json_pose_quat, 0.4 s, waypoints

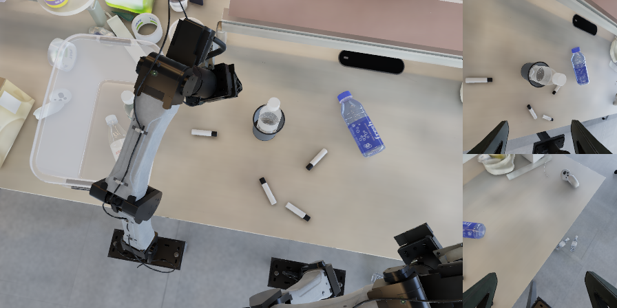R 110 -411 327, 40 -56 -72, -78 -62 5, 92. L 386 66 321, 32 -42 -85, 15 -86 48, 65. Camera 60 -4 1064, 24 4 -97, 17 -98 0
{"right": {"position": [0.110, -0.411, 0.327], "rotation": [0.184, 0.840, -0.396, 0.323], "gripper": 0.092}, "left": {"position": [0.386, 0.066, 0.321], "rotation": [0.235, 0.955, 0.114, 0.141], "gripper": 0.065}}

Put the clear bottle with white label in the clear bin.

{"right": {"position": [0.111, -0.411, 0.327], "rotation": [0.183, 0.840, -0.396, 0.323]}, "left": {"position": [0.400, -0.018, 0.307], "rotation": [0.090, 0.937, -0.206, 0.266], "gripper": 0.068}}
